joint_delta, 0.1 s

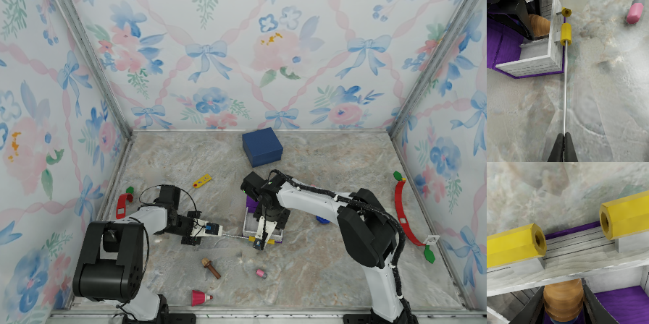R joints 47 122 92 -57 8 -109, 301 -18 25, 12 -6 -99, 42 91 0, 34. L joints -3 90 40 -28 46 99, 258 170 40, 11 -73 -68, -94 15 -31, 3. Camera -119 70 881, 62 0 -78, 0 -100 0

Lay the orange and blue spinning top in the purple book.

R500500500500501501513 L500500500500500500497
